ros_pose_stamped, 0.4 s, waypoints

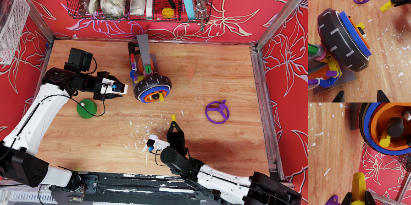R 245 -106 108, 95 9 -29, 27 15 95, 17. L 342 112 221, 19 -68 -71, -93 11 -35, 37. Camera 24 -38 890, 38 2 -93, 5 -100 -1
right_pose: {position: {x: 0.2449, y: -0.1062, z: 0.1078}, orientation: {x: 0.502, y: 0.626, z: 0.414, w: 0.430}}
right_gripper: {position: 0.0172}
left_pose: {position: {x: 0.3423, y: 0.1124, z: 0.2211}, orientation: {x: 0.566, y: -0.730, z: 0.355, w: 0.144}}
left_gripper: {position: 0.0367}

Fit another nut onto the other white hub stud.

right_pose: {position: {x: 0.2710, y: -0.0550, z: 0.1425}, orientation: {x: 0.388, y: 0.618, z: 0.498, w: 0.468}}
right_gripper: {position: 0.0000}
left_pose: {position: {x: 0.3423, y: 0.1124, z: 0.2209}, orientation: {x: 0.566, y: -0.730, z: 0.354, w: 0.144}}
left_gripper: {position: 0.0369}
